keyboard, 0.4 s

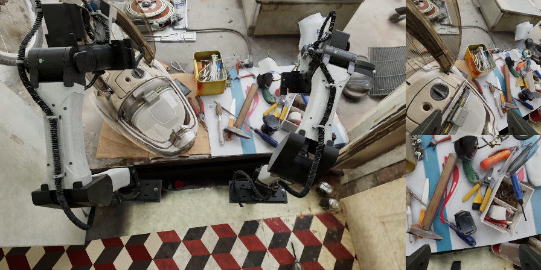R 319 593 474, 3 91 42, 100 -1 -6, 93. L -184 443 471, 40 56 73, 91 -31 -26, 69. Camera 842, 2 89 46, 100 -2 0

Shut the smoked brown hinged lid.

L> a35 r72 w18 i3 q15 l6 z13
